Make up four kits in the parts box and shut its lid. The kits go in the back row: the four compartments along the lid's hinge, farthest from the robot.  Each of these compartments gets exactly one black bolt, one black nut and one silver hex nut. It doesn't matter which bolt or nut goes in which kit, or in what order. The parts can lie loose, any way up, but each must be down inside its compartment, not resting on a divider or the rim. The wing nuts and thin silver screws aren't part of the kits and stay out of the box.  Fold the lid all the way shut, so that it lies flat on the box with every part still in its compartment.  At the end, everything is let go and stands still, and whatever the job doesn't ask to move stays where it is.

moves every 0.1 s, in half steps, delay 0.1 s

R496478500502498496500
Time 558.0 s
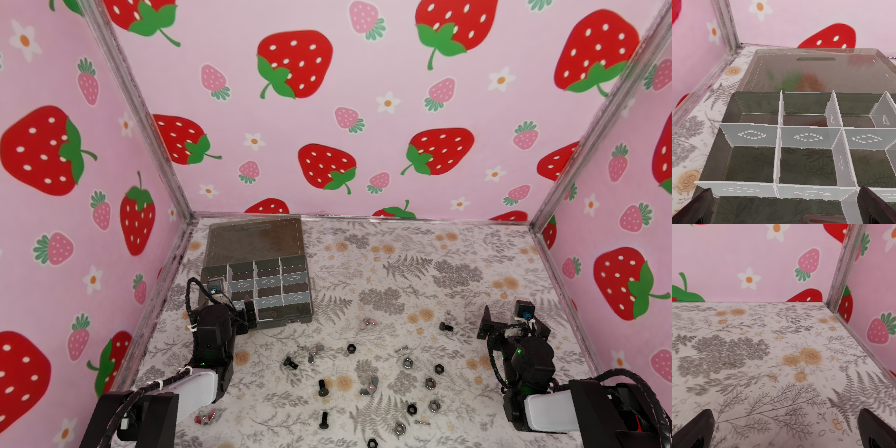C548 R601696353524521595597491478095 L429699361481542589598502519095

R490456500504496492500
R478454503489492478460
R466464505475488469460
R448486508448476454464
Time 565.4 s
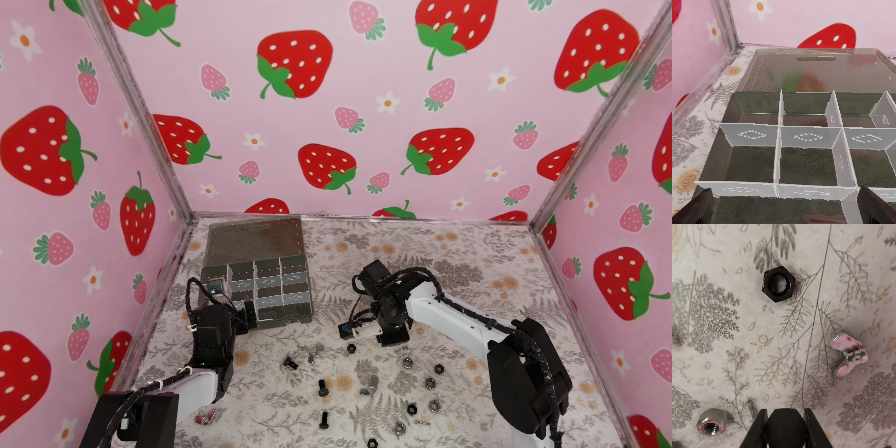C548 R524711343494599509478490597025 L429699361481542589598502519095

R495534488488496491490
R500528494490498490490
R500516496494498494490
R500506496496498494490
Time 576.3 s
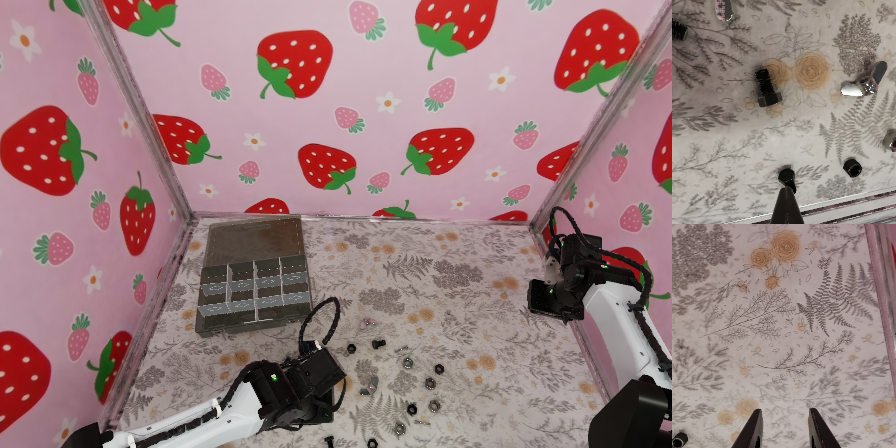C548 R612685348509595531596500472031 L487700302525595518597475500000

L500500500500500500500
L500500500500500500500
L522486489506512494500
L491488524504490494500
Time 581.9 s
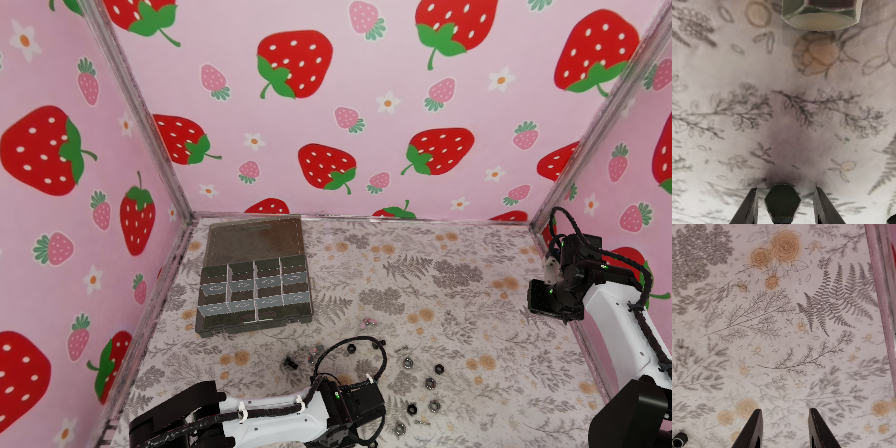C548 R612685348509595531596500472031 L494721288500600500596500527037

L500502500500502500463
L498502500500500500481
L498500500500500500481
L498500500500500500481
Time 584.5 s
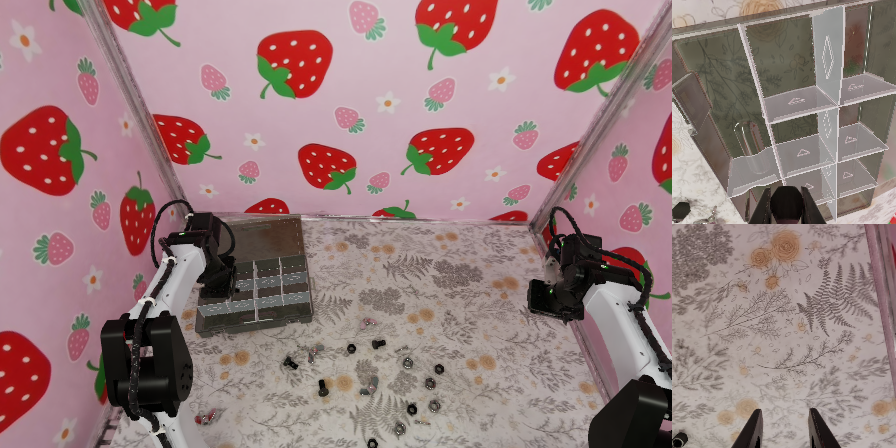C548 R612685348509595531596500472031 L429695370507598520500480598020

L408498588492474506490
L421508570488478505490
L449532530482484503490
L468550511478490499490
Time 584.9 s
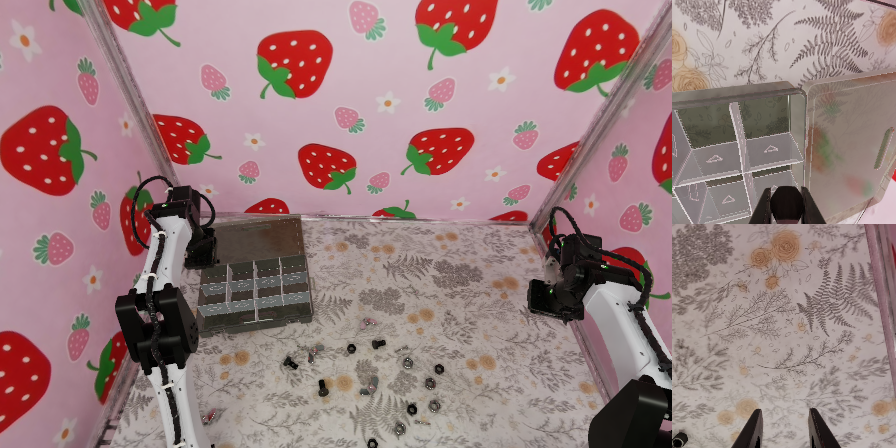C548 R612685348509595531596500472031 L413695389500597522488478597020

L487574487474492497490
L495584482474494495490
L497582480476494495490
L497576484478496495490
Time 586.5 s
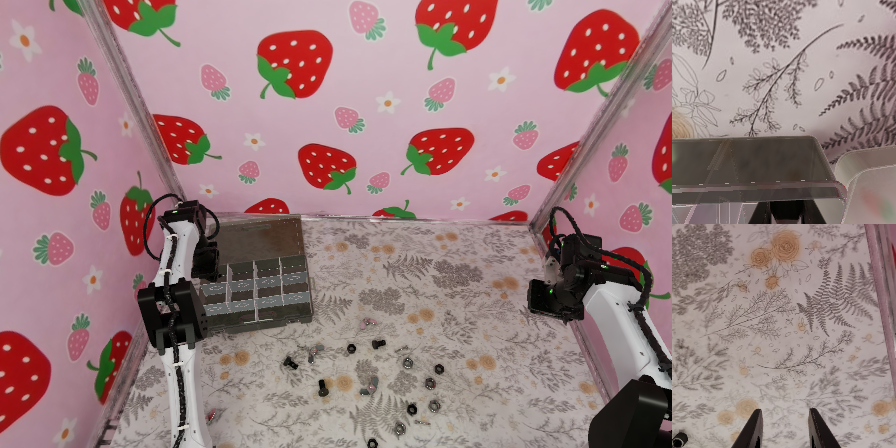C548 R612685348509595531596500472031 L410715389502600503485497599020

hold
hold
L502494504
L500492506
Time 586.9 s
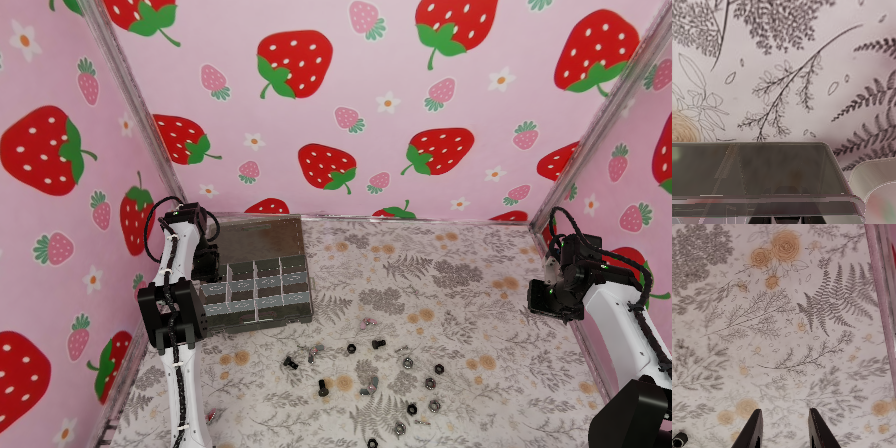C548 R612685348509595531596500472031 L411716388503600501485499599020

L500492506
L500492506502500500514
L500492506502500500507
L500492506502500500505
hold
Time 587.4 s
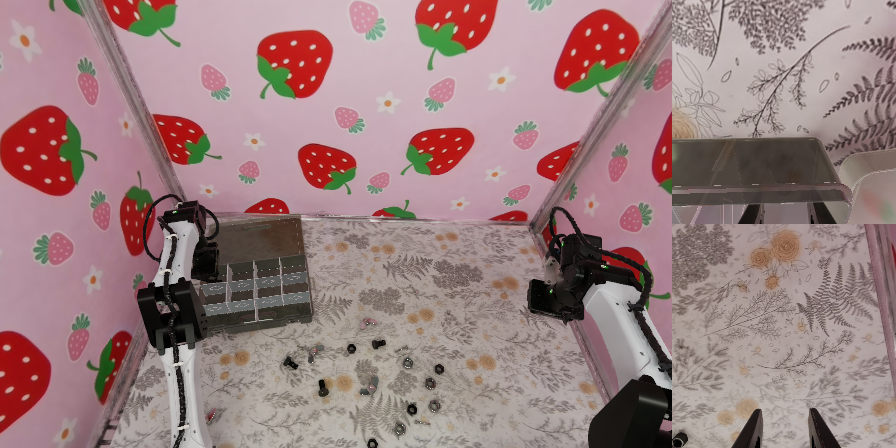C548 R612685348509595531596500472031 L410715389502600503485497599028

L504508494
L502508496
L502508498
L500456502510500504500
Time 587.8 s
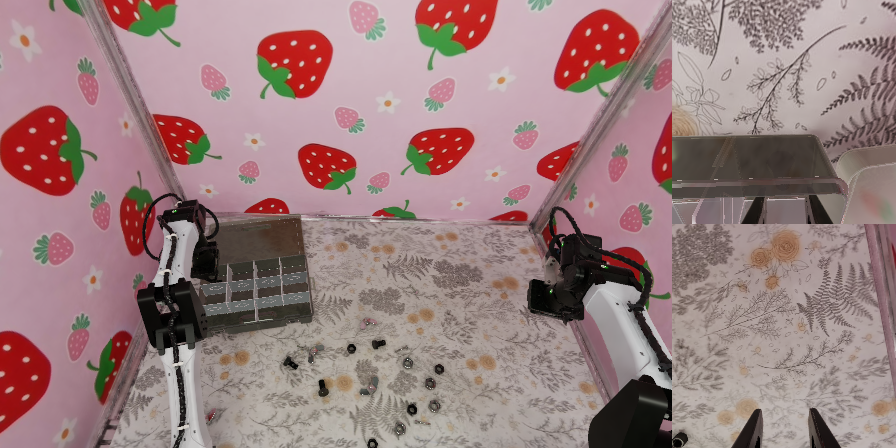C548 R612685348509595531596500472031 L410714389502600503485497599026

L498404508522500505500
L498366506530500507500
L496332510540500508500
L512338491540502508500
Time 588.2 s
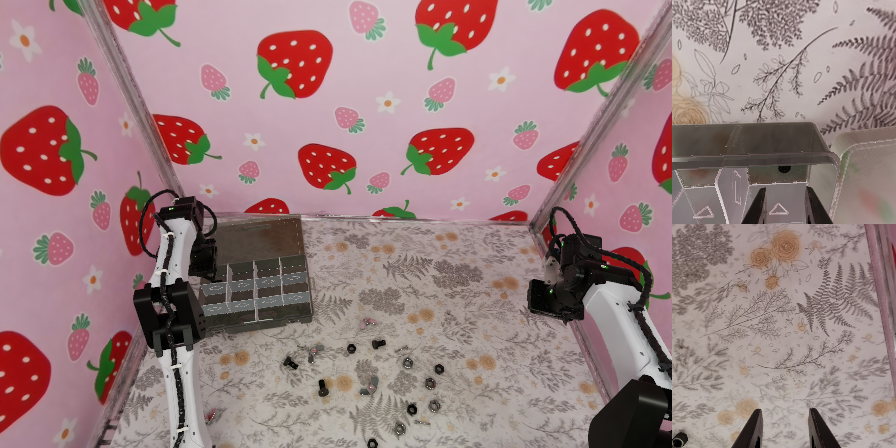C548 R612685348509595531596500472031 L410707388502600508484493599026

L525364477536504506500
L550416452526508503500
L574450447524514501500
L603480429522522499515
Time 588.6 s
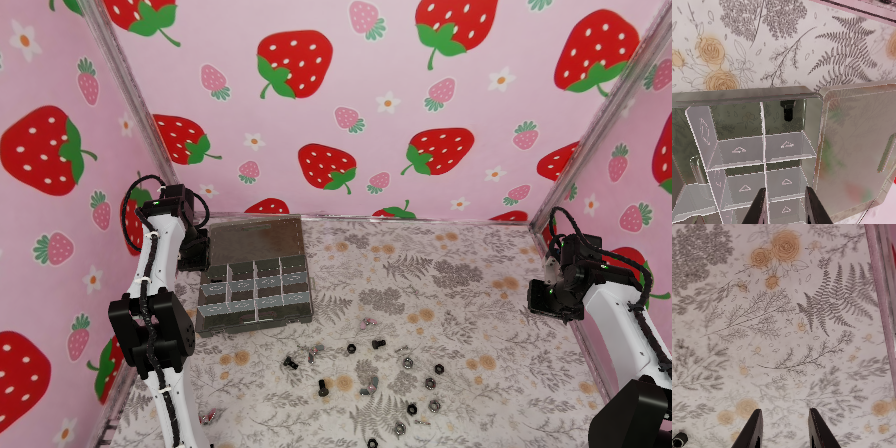C548 R612685348509595531596500472031 L414690380500598518486482597026

L619492421524528497515
L626494414528532497508
L628492414530536497500
L628494414532540497500
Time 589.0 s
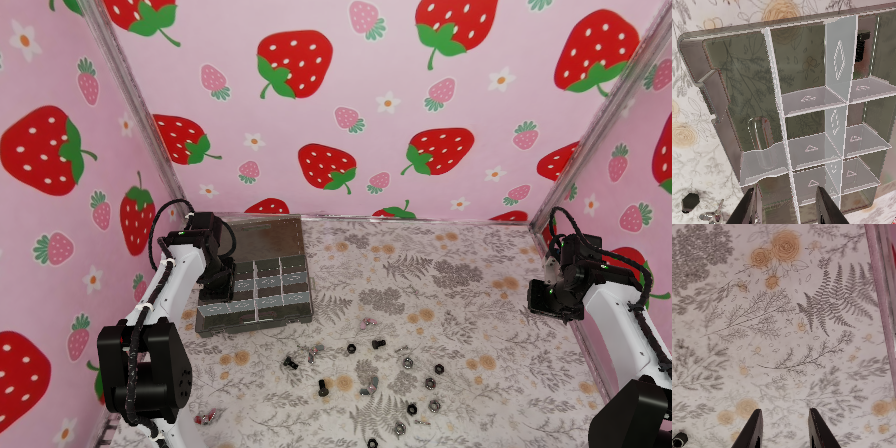C548 R612685348509595531596500472031 L434693361505598518501482598041

L630498412530542497500
L624504414528546499500
L620510417524548501500
L599540432510544506500
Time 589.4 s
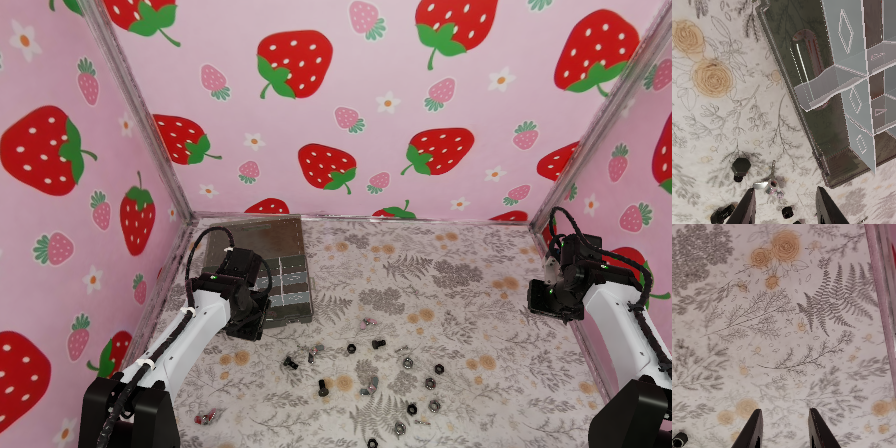C548 R612685348509595531596500472031 L455695342511597522526475593041

L580570444496538510500
L547576470491524512500
L525572485491514514500
L508548500496506510500
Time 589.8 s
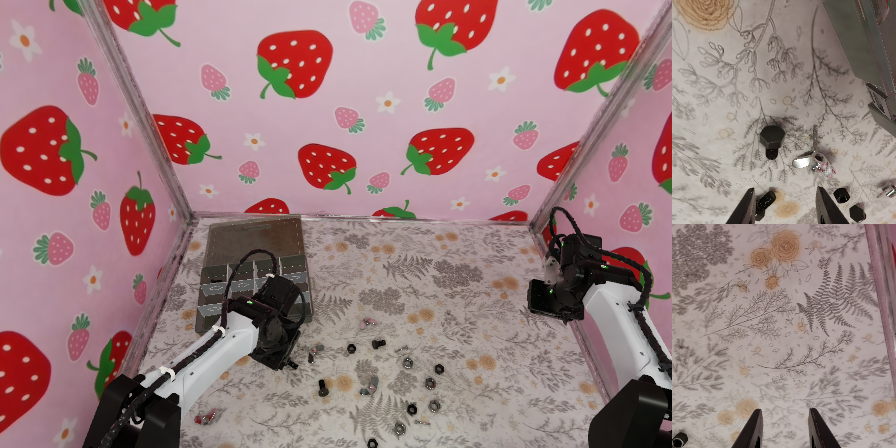C548 R612685348509595531596500472031 L468706331511598513545483587041

L502530506500502508500
L498516508
L498508508504502504500
L498502508506502502500
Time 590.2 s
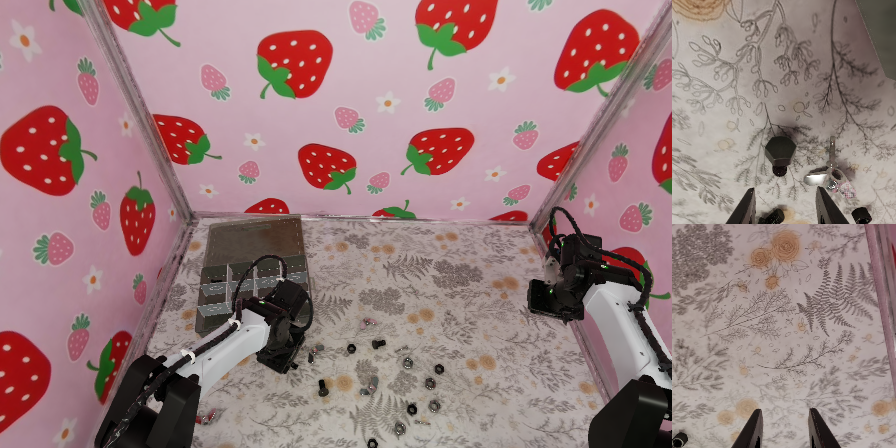C548 R612685348509595531596500472031 L469711330508599509547488587041

L500500508508502502500
L500498508508502502500
L500498508508502502500
L498500504506502502500
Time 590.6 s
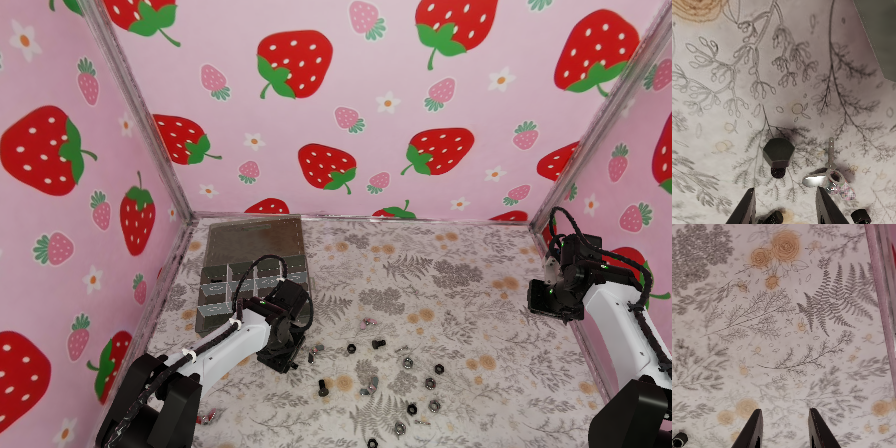C548 R612685348509595531596500472031 L469711331508599510547488587041

hold
hold
L500494500
L500494500
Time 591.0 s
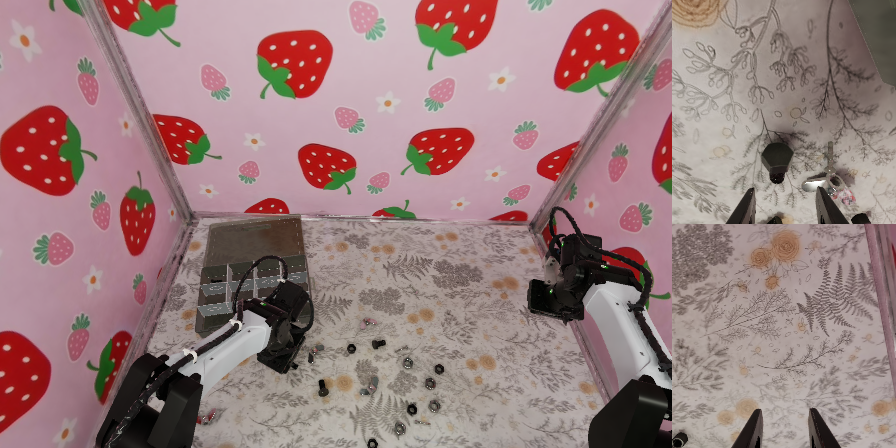C548 R612685348509595531596500472031 L469712331507599511547487587041

L500494500
hold
hold
hold
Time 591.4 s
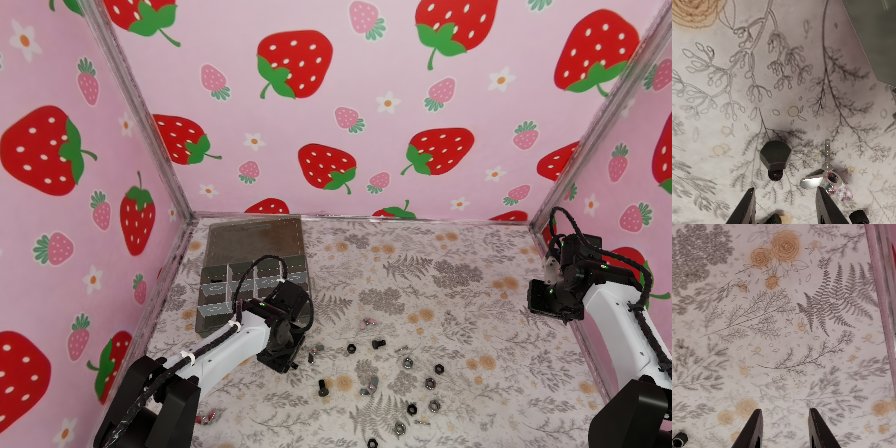C548 R612685348509595531596500472031 L469711331507599512548486587041

hold
L500506500496500500500
L500514500494500502500
L498530500490500504500
L498544500484500507500
L498554502480500509500
L498554504480500509500
L502538510486500507500
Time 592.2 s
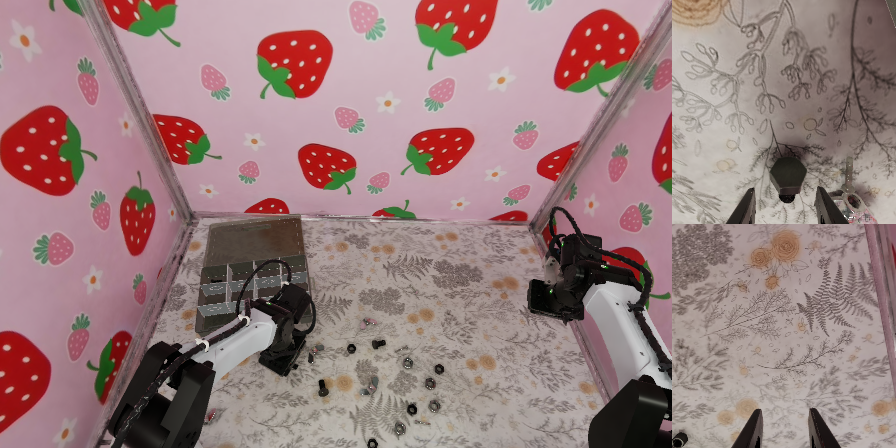C548 R612685348509595531596500472031 L468717330503600504549495587041

L502526510492500504500
L502512510
L502506508
L502506510
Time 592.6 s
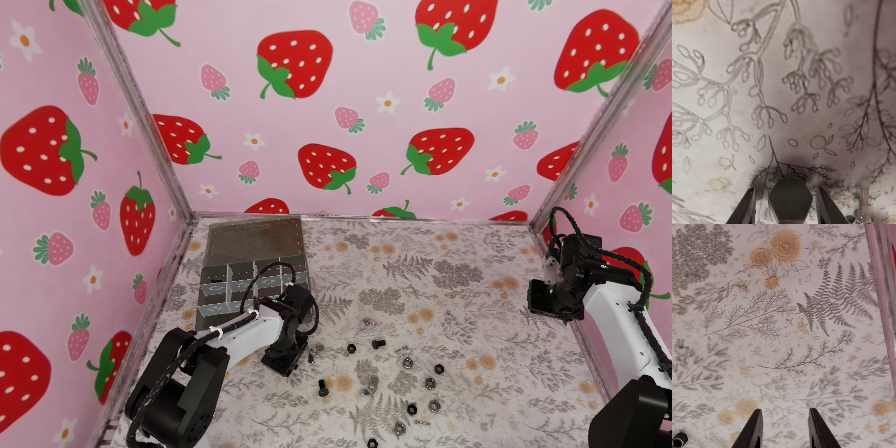C548 R612685348509595531596500472031 L468721330501600500549499587041

L500506508
L500506508
L500506508
L500506506
L500502504
hold
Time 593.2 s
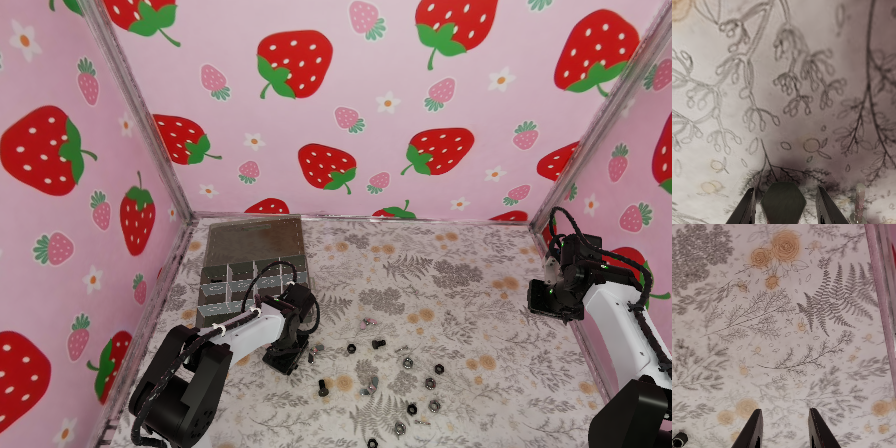C548 R612685348509595531596500472031 L469722331501600500549500587041

hold
hold
hold
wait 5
L498502498498500500460
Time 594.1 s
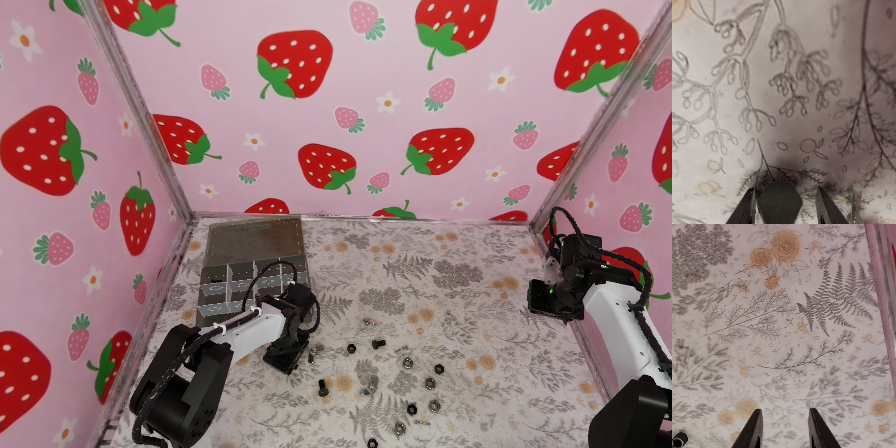C548 R612685348509595531596500472031 L469722331501600500549500587041

L498500498498500500460
L500500498498500500476
L500500500500498500476
L500500500500498500476
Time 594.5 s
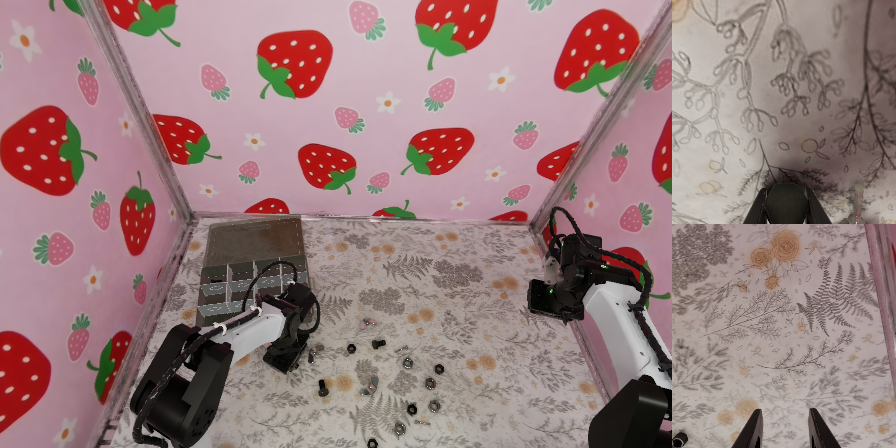C548 R612685348509595531596500472031 L469721331501600499549500587025

L502464508514500491490
L507428516525500485490
L507392514539500478490
L504374508545498476490
L488380511541492476490
L477392521535486478490
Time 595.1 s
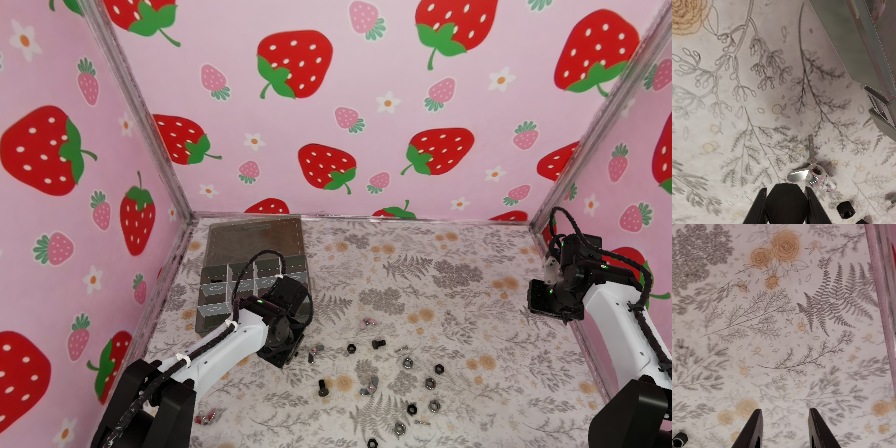C548 R612685348509595531596500472031 L469706334510598518548479585025

L454444550513472485490
L445486574496464490490
L433496615489456488490
L426492635489452488490
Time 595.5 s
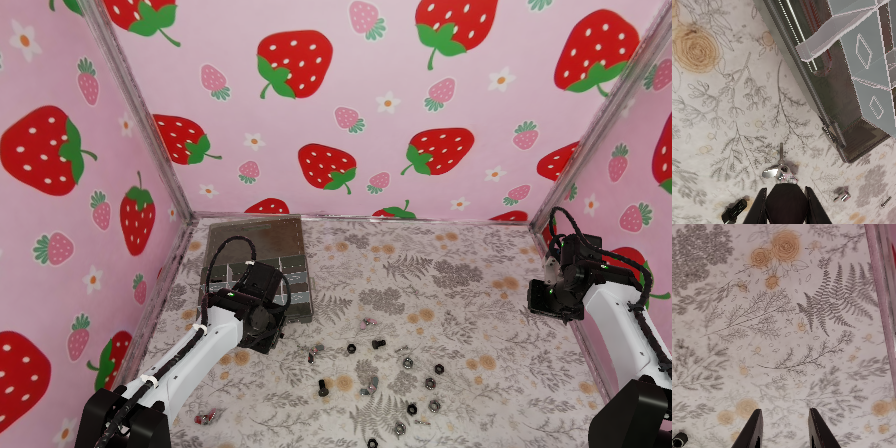C548 R612685348509595531596500472031 L460698342511596525532472591025

L418478646493454488490
L418470648495456488490
L418474642496460490490
L418482634492462492490
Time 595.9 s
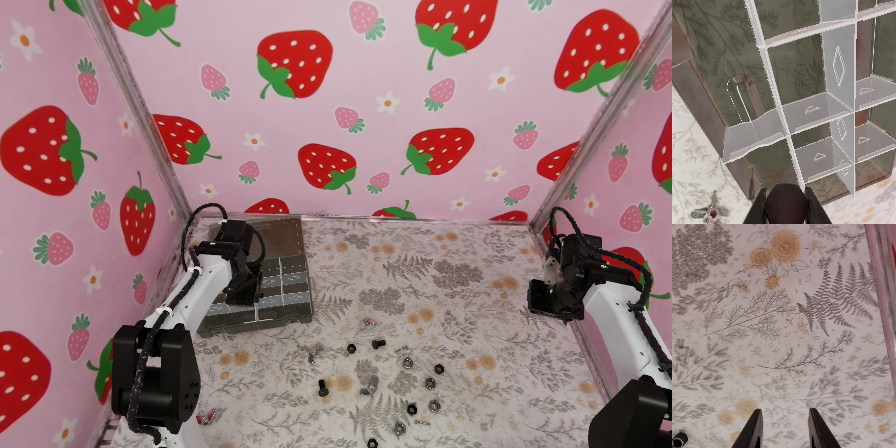C548 R612685348509595531596500472031 L444696367507597524506476597025

L429492611490470494490
L440502593488474495490
L462524554484482495490
L477540529480488495490
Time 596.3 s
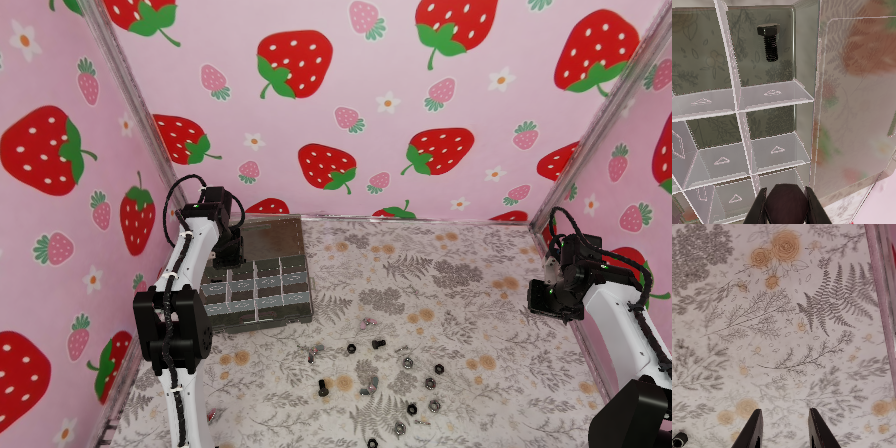C548 R612685348509595531596500472031 L431695390504597523489477597025

L494566500476494495490
L502578492476498495490
L505578488478498495490
L506572496482498497490
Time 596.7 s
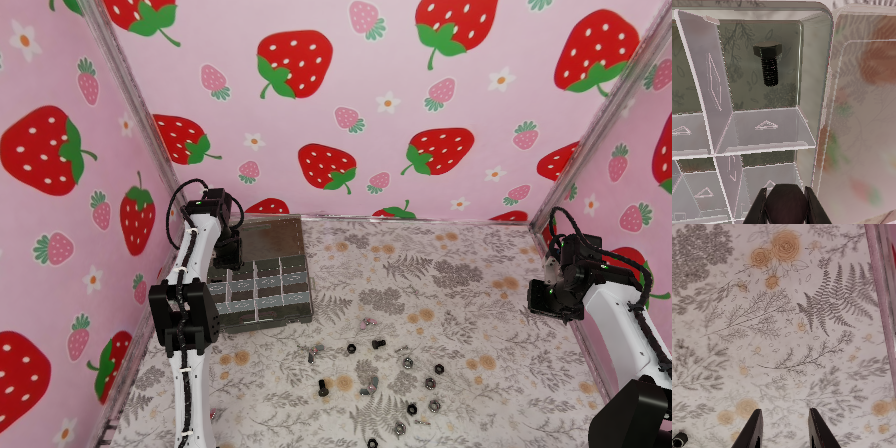C548 R612685348509595531596500472031 L428706392504599511485489598025

L506548502490498496490
L506530504494498496490
L506510502
L504500504
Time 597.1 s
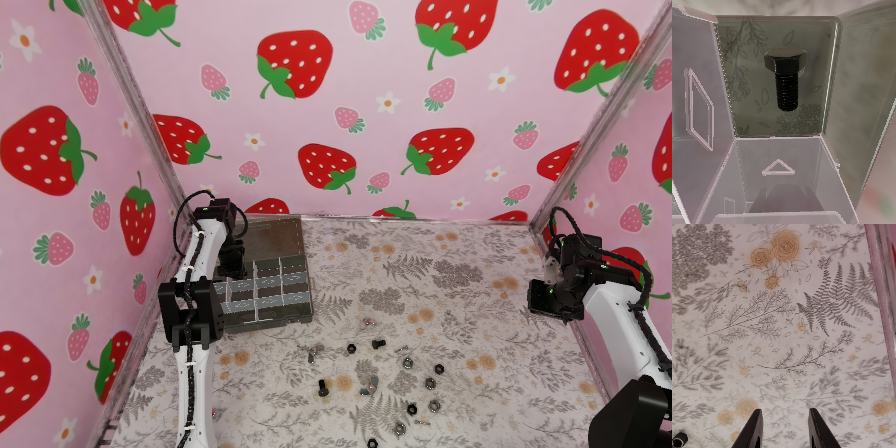C548 R612685348509595531596500472031 L428715391505600504485497599025

L506498502
L506498502
L506498502
L506498504
L504498504
L504498502
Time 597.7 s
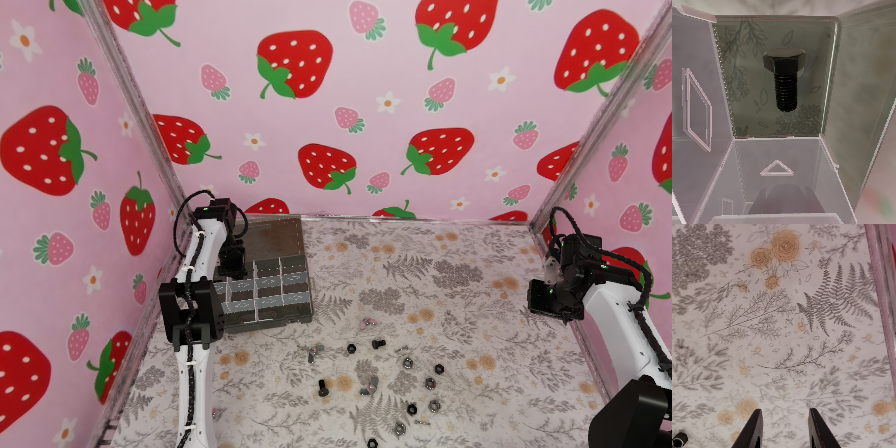C548 R612685348509595531596500472031 L428715391505600504484497599025

L504502500
L502504500
L502504498
L500504498
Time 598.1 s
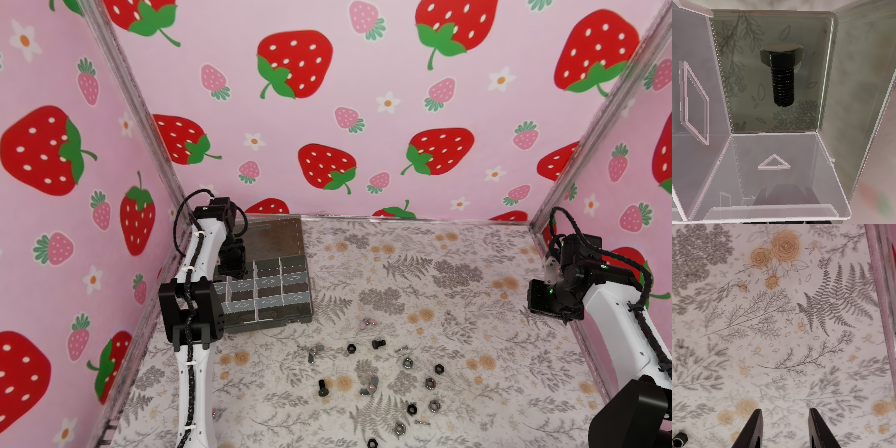C548 R612685348509595531596500472031 L429714391506600504484497599025

L500504498
L500504500500502500514
L500504500500502500507
L500502500500502500506
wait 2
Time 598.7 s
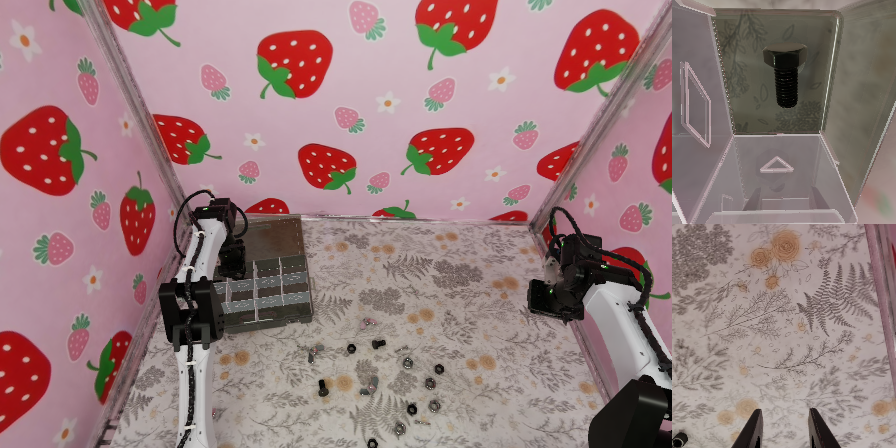C548 R612685348509595531596500472031 L429715391506600504484497599032

hold
hold
L498448506512500501500
L498398510524500503500
L498360508532500503500
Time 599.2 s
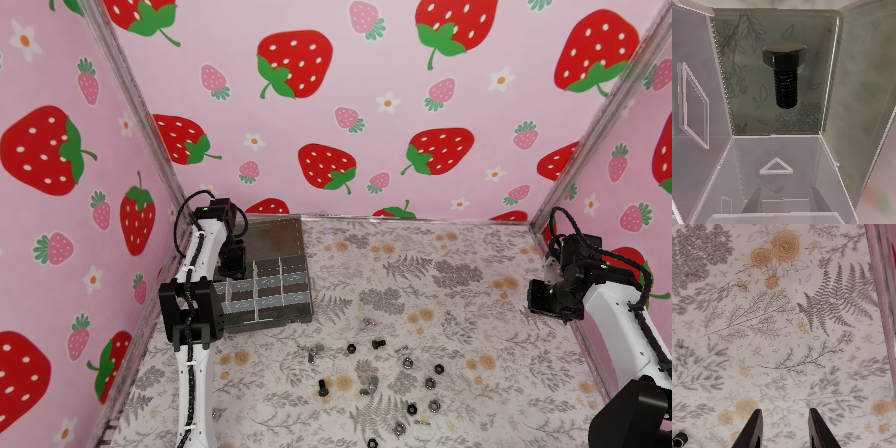C548 R612685348509595531596500472031 L429715391506600504484497599032

L498326508542500502500
L508330494542506502500
L519354477536510502500
L542406452526522503500
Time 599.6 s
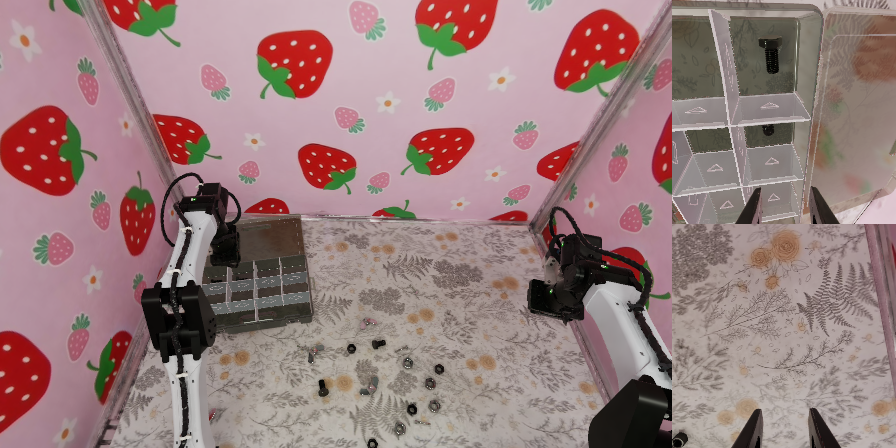C548 R612685348509595531596500472031 L429695390505598518485483597032

L561444435520532505500
L590474412518550505513
L608484403520560505513
L614486399524570505507
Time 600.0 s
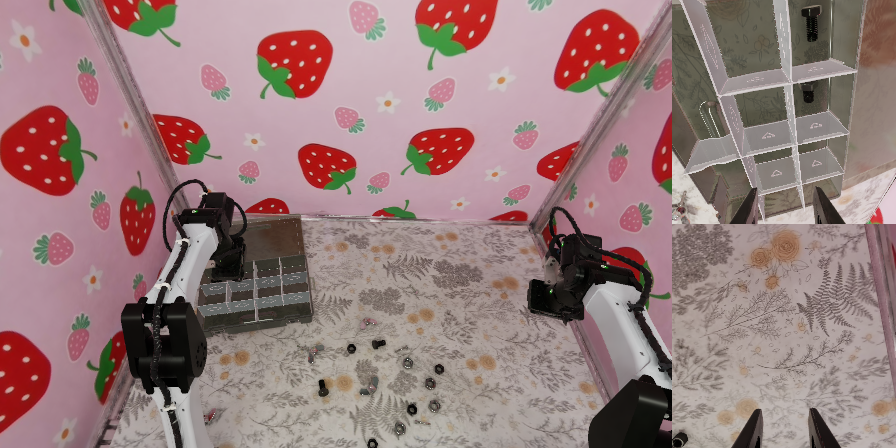C548 R612685348509595531596500472031 L438691373507598518501481598041

L614484401528574505500
L614486401530580505500
L614488399530582505500
L616490397530588505500
